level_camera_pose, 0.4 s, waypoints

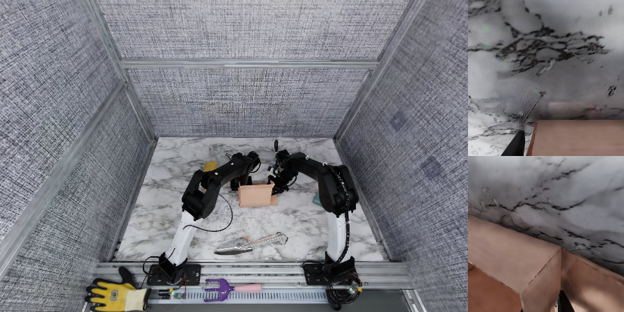R 169 859 467, -50 85 -20, 86 51 4, 18. L 29 865 488, -4 100 5, 100 4 1, 40. Camera 881, 0 77 64, 100 0 0
R542715367450585480586551504018 L507716372496600505600504501040

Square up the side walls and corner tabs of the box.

R546712365449584481585553506017 L508719372496600505600504501040
